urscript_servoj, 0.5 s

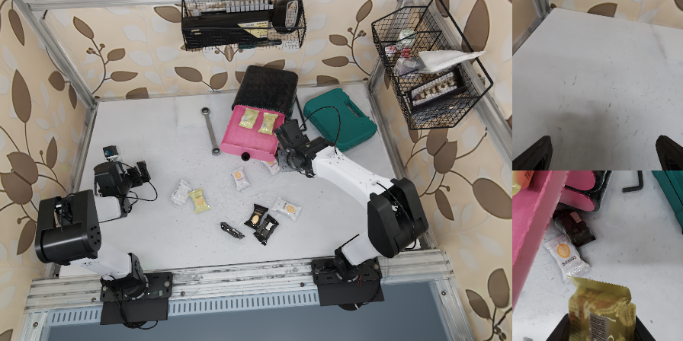R joints 29 82 58 -40 15 24, 317 -179 135, 51 -2 -86, 2 -100 3, 40. L joints 10 89 23 34 5 -4, 373 357 70, 85 6 -52, 14 -98 11, 90. Camera -193 -37 969, 50 -3 -87, -8 -100 -1
servoj([0.5065, 1.4335, 1.0185, -0.6922, 0.2702, 0.4167]) # right
rq_move(142) # right
servoj([0.1796, 1.5499, 0.4005, 0.6021, 0.0804, -0.0768]) # left
rq_move(0) # left

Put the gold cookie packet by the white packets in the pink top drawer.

servoj([0.5142, 1.6803, 1.7564, -1.2366, 0.0951, 0.6726]) # right
rq_move(153) # right
